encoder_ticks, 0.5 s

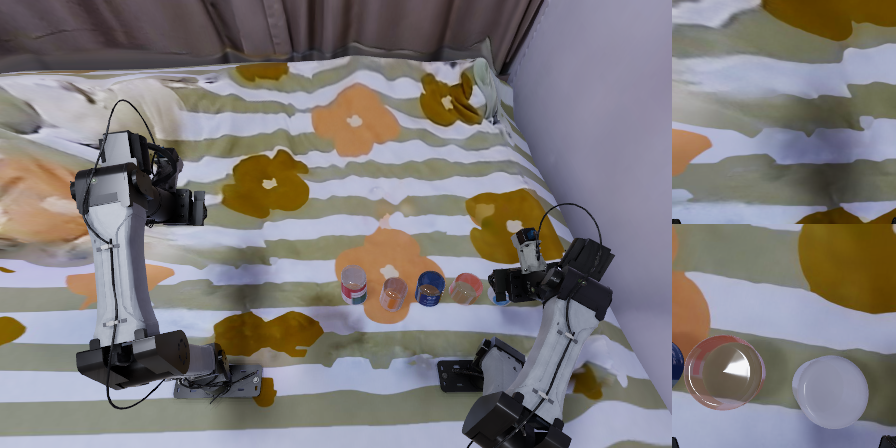R joints -37 44 48 -67 -22 -38, 176 -368 166, 56 3 -83, 9 -100 2, 91. L joints 12 78 100 -85 6 12, 276 352 298, 45 -1 -89, -1 -100 1, 92. Camera -156 39 899, 55 -1 -83, -2 -100 0
1622,2551,2599,1281,1800,1614,91,2189,2941,3186,1076,2120,2180,92

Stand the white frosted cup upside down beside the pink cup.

1619,2544,2619,1278,1787,1620,92,2189,2941,3186,1076,2120,2180,92
